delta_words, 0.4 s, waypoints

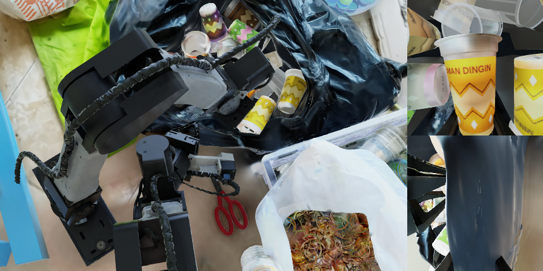R -23 948 241, 31 58 76, -13 81 -57, 34. L 56 957 303, 15 97 18, 75 1 -66, 35. Camera 1049, 0 97 24, 100 0 0

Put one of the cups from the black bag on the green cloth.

R close 3 L left 29 up 85 away 3 tipaway 0 close 1
